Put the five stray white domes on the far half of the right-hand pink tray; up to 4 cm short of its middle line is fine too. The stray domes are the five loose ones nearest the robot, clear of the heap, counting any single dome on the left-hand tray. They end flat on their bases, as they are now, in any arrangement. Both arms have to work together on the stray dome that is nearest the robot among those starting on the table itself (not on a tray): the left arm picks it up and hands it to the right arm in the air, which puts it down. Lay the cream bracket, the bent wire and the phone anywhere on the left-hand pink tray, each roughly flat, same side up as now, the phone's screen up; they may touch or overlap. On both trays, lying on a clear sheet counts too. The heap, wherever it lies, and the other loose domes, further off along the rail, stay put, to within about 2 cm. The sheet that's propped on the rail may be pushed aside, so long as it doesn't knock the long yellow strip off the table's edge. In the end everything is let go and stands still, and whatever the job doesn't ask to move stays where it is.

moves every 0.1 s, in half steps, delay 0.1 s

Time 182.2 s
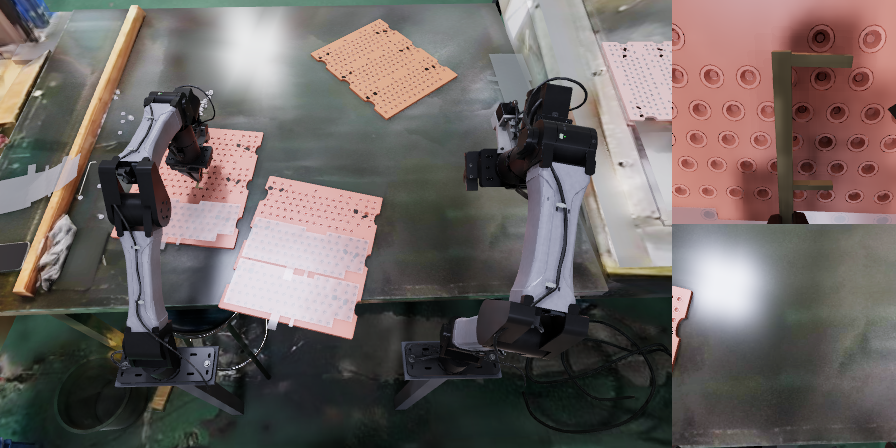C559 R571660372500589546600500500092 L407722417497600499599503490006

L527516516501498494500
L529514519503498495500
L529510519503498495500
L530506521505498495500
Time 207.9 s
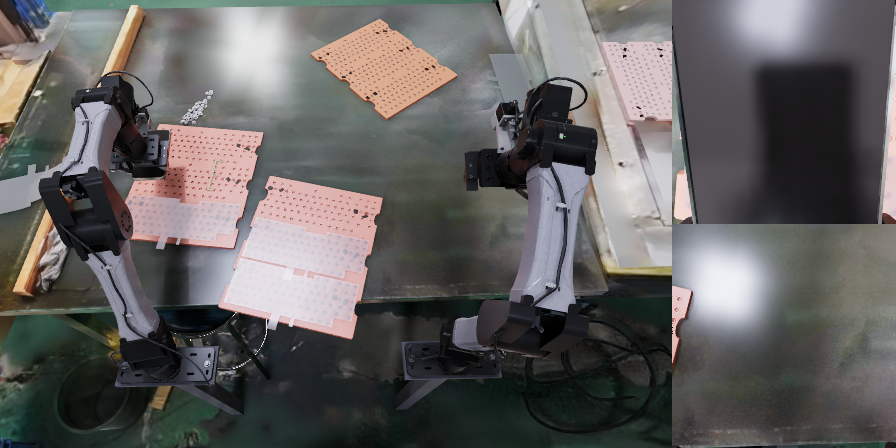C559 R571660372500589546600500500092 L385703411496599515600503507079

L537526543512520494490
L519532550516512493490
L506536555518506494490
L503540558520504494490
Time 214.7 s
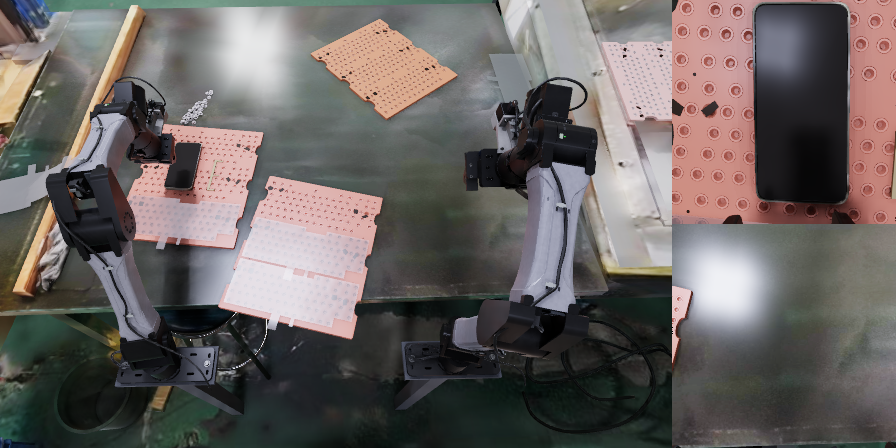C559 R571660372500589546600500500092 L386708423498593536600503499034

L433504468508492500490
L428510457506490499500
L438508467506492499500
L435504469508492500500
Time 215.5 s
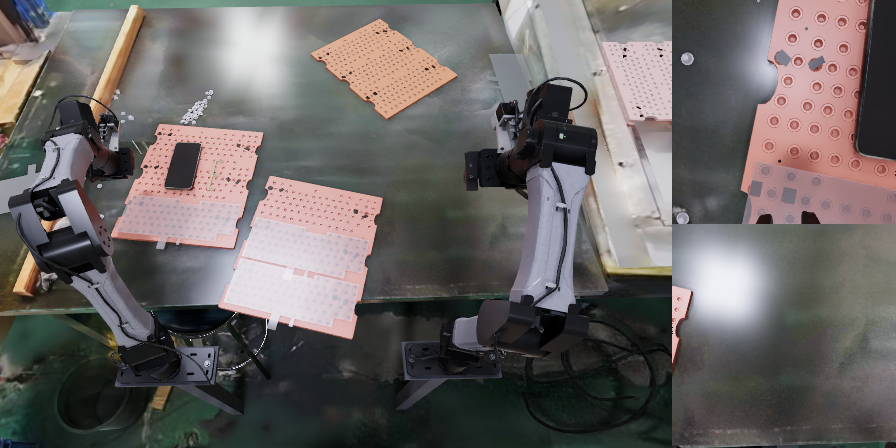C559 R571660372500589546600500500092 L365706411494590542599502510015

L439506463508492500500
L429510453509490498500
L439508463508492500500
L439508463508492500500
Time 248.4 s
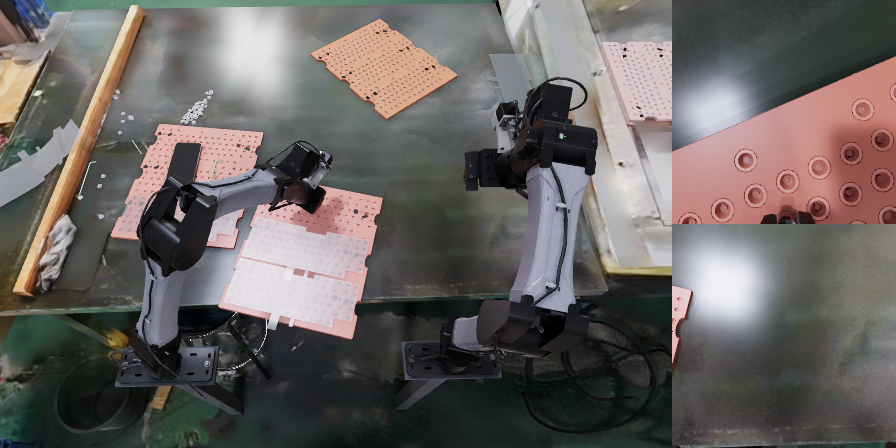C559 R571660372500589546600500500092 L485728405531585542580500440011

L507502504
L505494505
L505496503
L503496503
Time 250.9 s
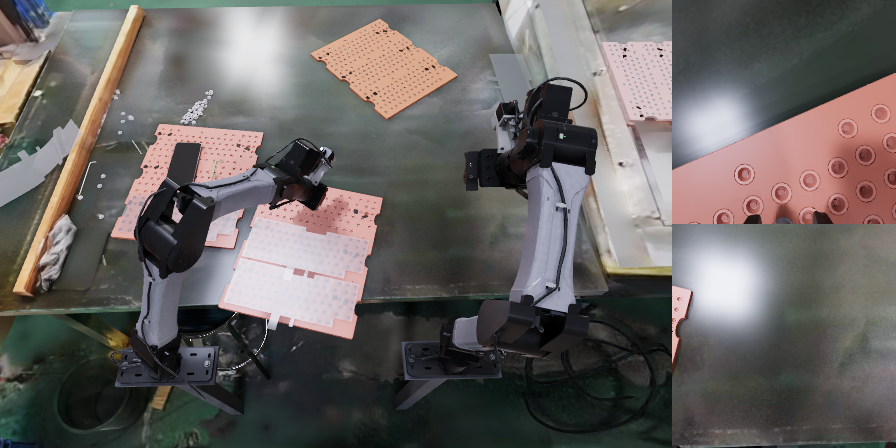C559 R571660372500589546600500500092 L487720407536580547580500439025

L414410536513480489500
L426446526508484494500
L423462521503484497500
L422464517503482497500
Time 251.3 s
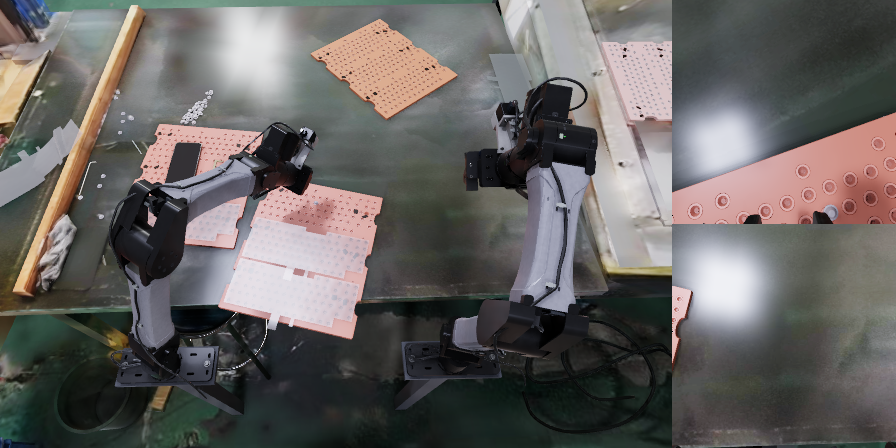C559 R571660372500589546600500500092 L477710412535576554584500446025

L408462518503478497500
L418460516503480495500
L416458518503480495500
L414462515501480496500
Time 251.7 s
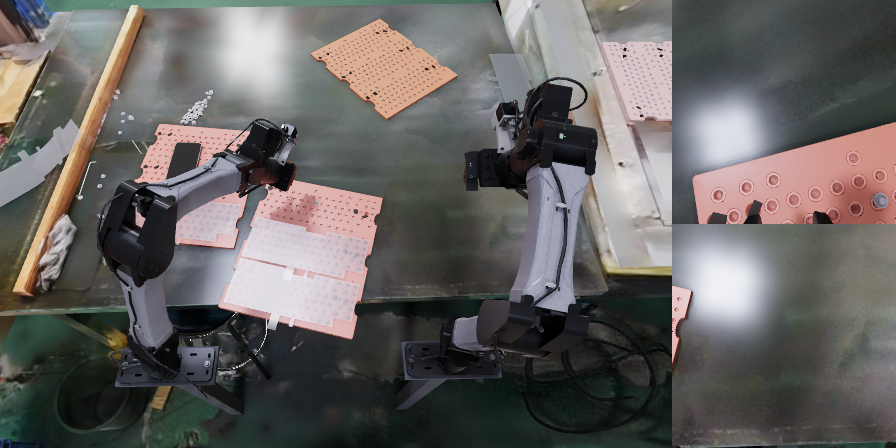C559 R571660372500589546600500500092 L466710414530577557588500453025

L402466517501478496500
L417468512501480496500
L416470507498480498500
L417470506498480498500
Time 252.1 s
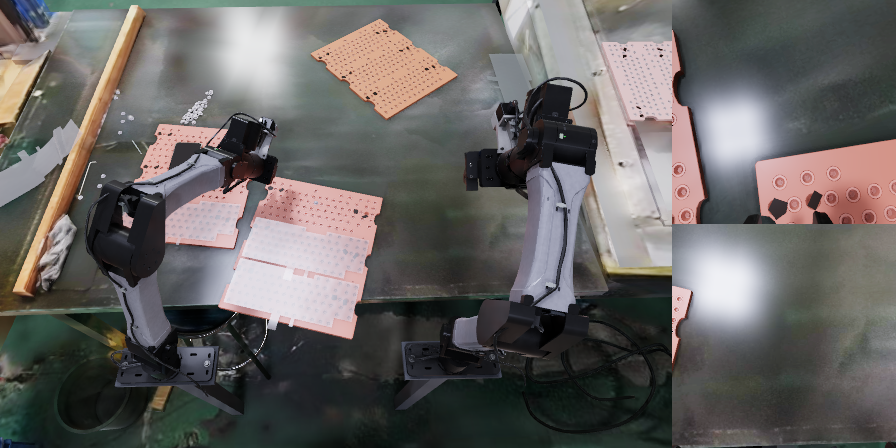C559 R571660372500589546600500500092 L454709418524577559593500462025

L402470506497478497500
L415470503498480498500
L415470503498480498500
L416472501497480497500
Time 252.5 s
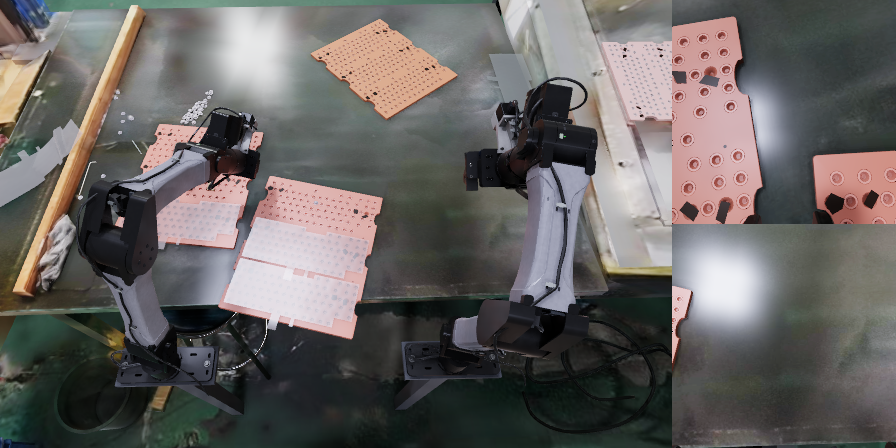C559 R571660372500589546600500500092 L442708422518577561596500471025

L403474502497478497500
L416472501497482497500
L418468502498482498500
L419466504498482498500
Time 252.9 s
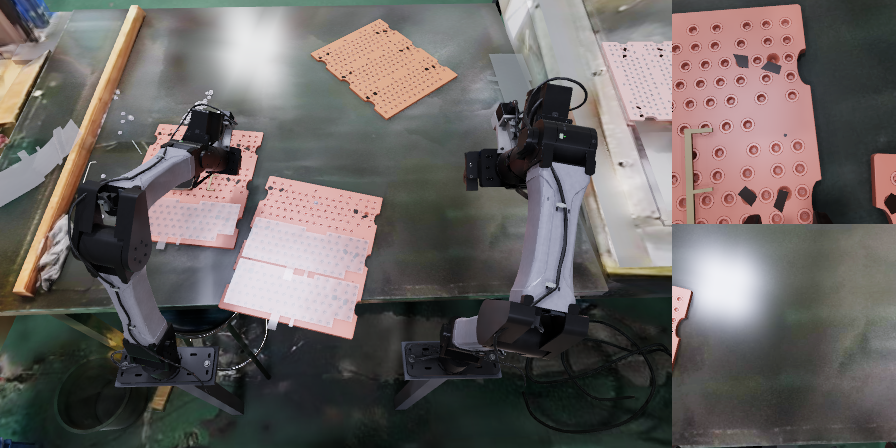C559 R571660372500589546600500500092 L430709423512579560598499481025

L408464508499480496500
L422462509501482496500
L421462504502482498500
L422466499500482498500
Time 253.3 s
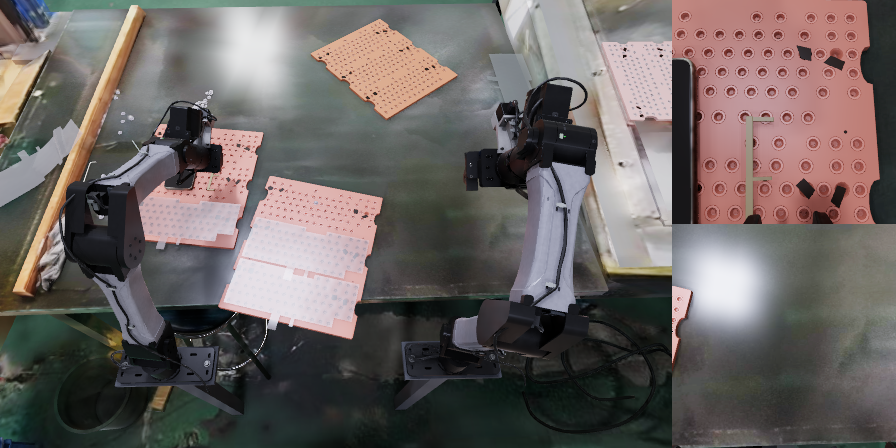C559 R571660372500589546600500500092 L418709425507580559600499491025

L409468496498478498500
L419466496500480498500
L419466494500480498500
L418466489500480498500
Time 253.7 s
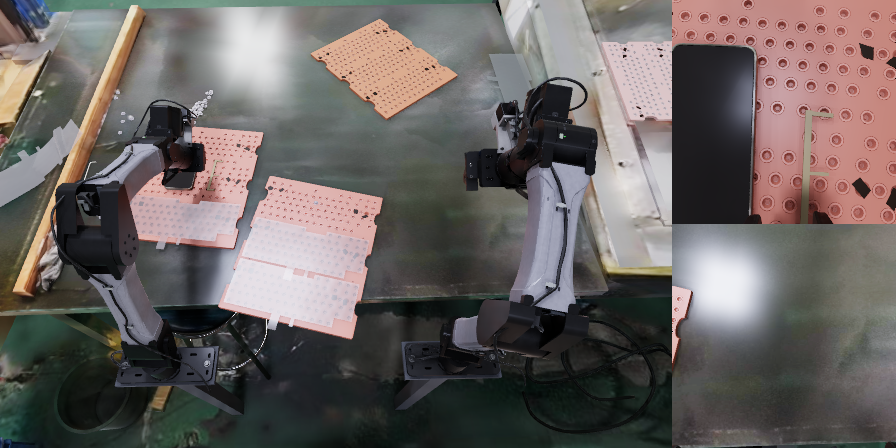C559 R571660372500589546600500500092 L406710424501581558600499500025

L407466485500478498500
L421464488502480498500
L421464486502480500500
L422462484500480500500
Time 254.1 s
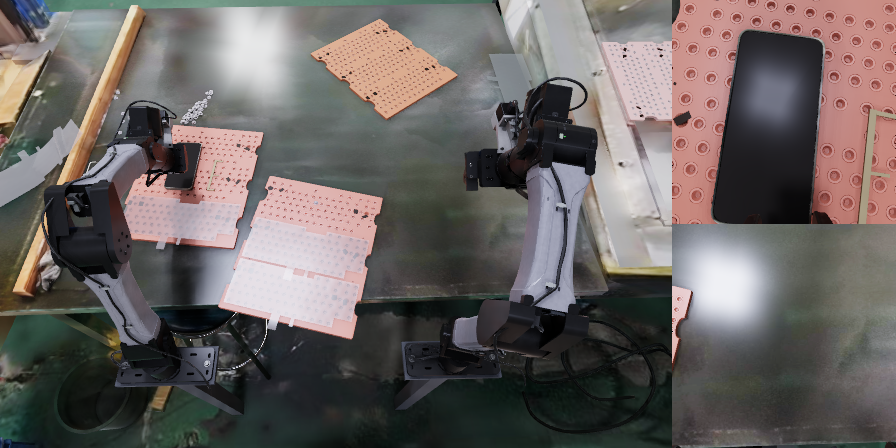C559 R571660372500589546600500500092 L394710423496582557599499510025

L406464482500476500500
L417462485502480500500
L416466483500480500500
L416472483498480500500
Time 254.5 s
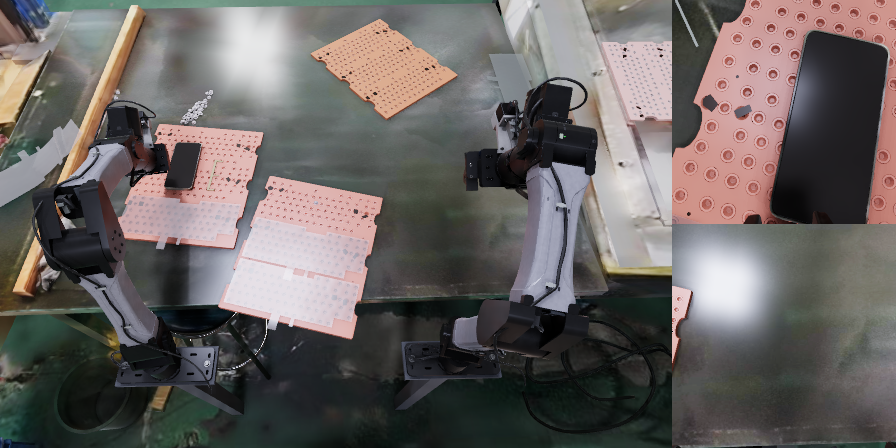C559 R571660372500589546600500500092 L382710421490583555598499519025

L406472482498476500500
L420478484498480500500
L421488480496480501500
L419498479492480500500
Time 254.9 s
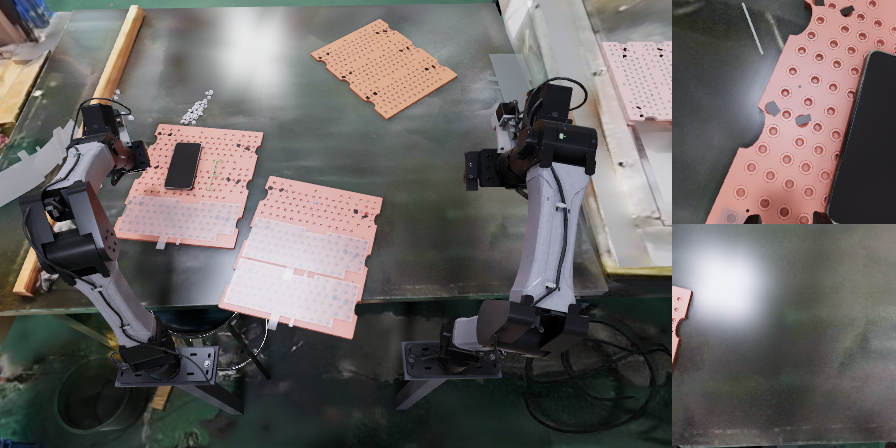C559 R571660372500589546600500500092 L370706420485582555596499529025

L404500478492476500500
L417500479492480498500
L418508481492478498500
L417512487492478500500
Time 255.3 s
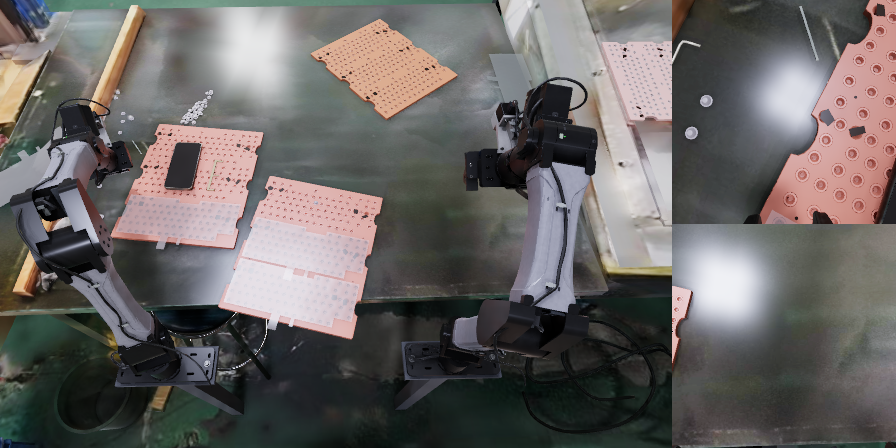C559 R571660372500589546600500500092 L358707418480583552593499538025

L414516489492476500500
L422524492492480500500
L431530497492486500500
L445536506494490501500
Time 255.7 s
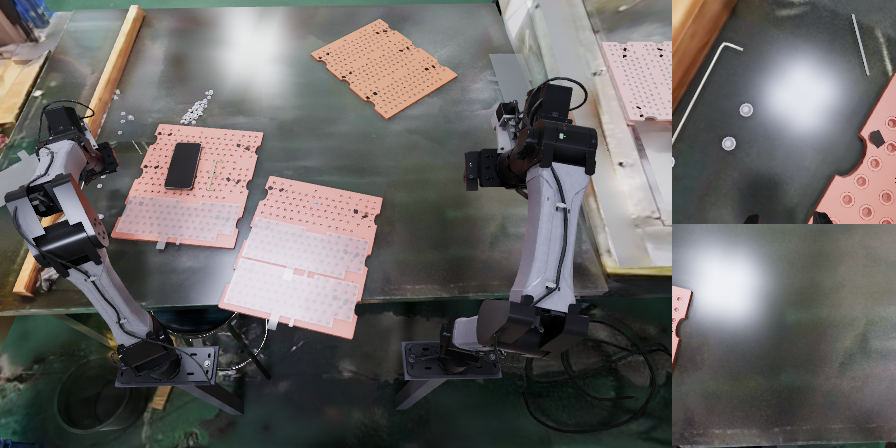C559 R571660372500589546600500500092 L348710419477584550590498544025

L452540512496494501500
L463526508498494502500
L462518514501496504500
L461508520503496505500
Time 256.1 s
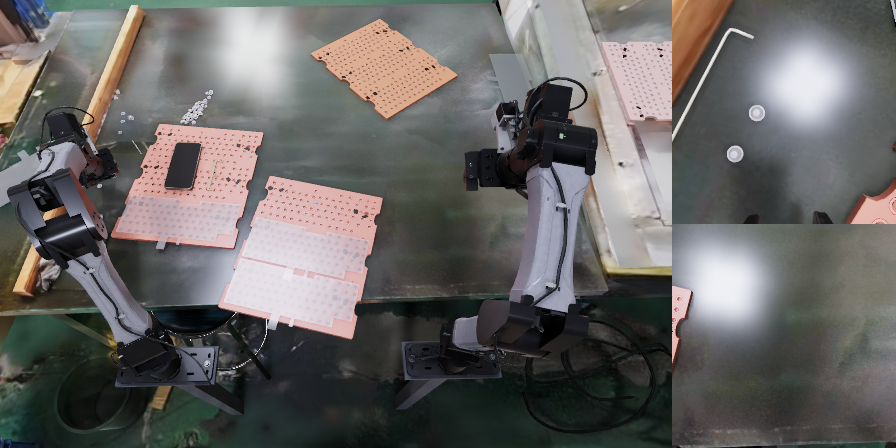C559 R571660372500589546600500500092 L345719420478586545589498546025

L458506523505496505500
L462504514503496505500
L465506508503496505500
L467502509503496505500
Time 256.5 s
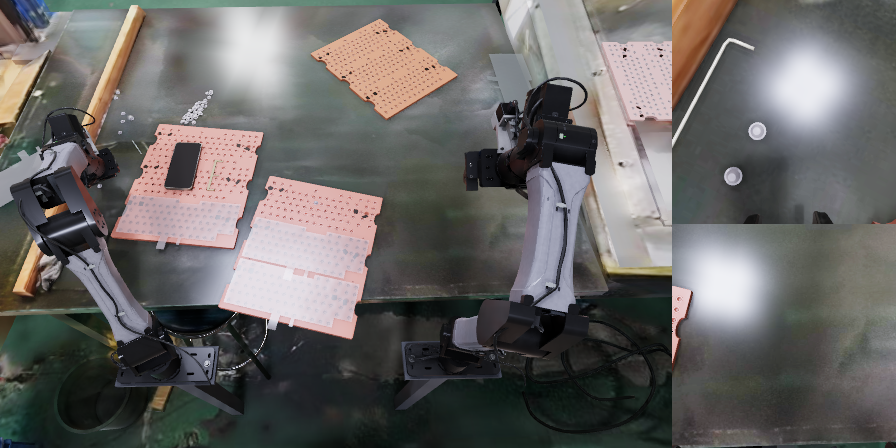C559 R571660372500589546600500500092 L343721423477586546589498546025

L467504511503496505500
L467506511501496504500
L465506510
L465504510501496504500
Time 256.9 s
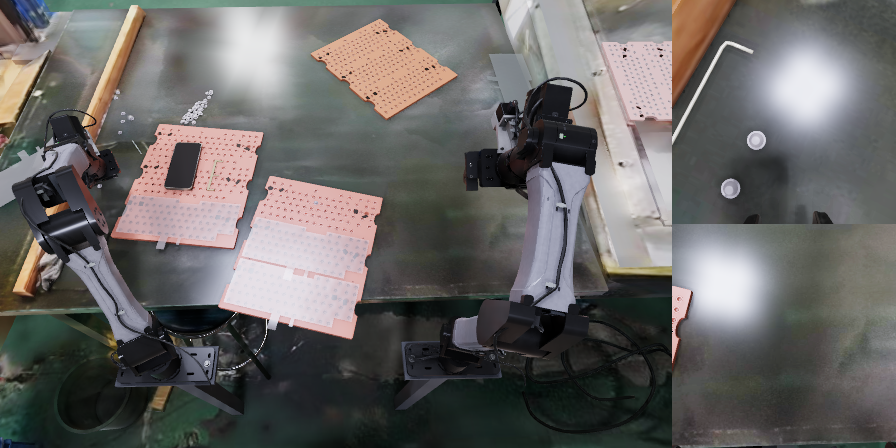C559 R571660372500589546600500500092 L342724424477586546589498546025

L468500507503496505500
L469496503503496505500
L471494500501496504500
L472494498
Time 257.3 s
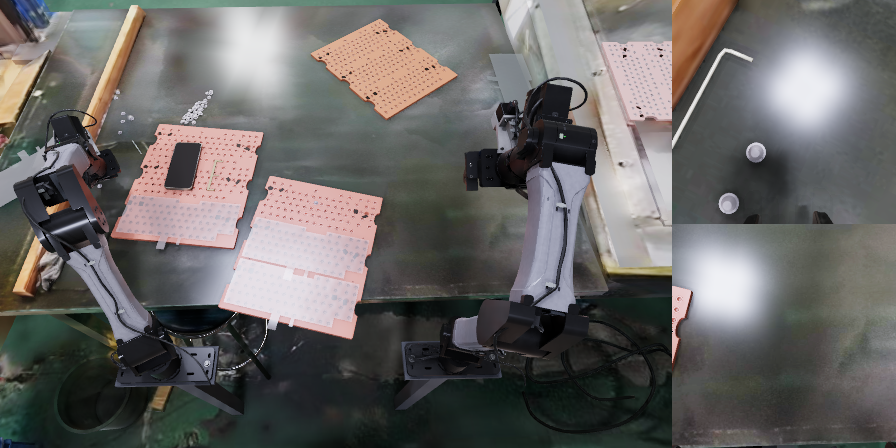C559 R571660372500589546600500500092 L341725425477586547588498547025

L474494498
L474494498
L474494498
L474496496
L474496496
L474496496
L474496496
L474496496
L474496496
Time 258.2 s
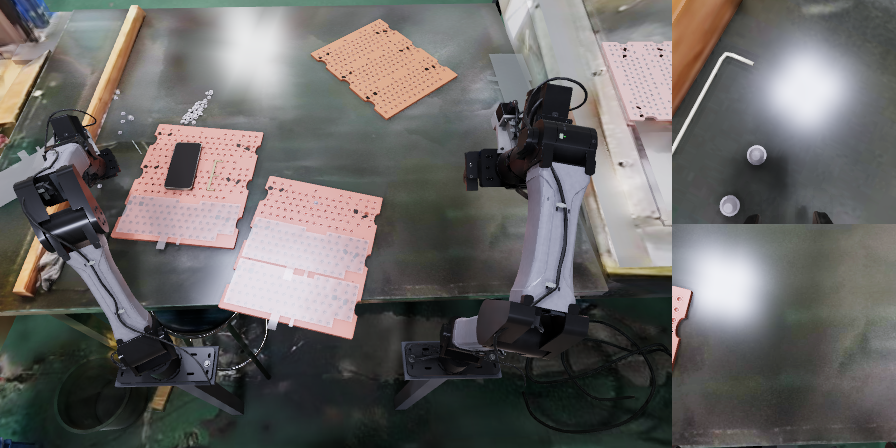C559 R571660372500589546600500500092 L341724426477585547588498547025

L477498495
L485502493
L495504495
L501504496
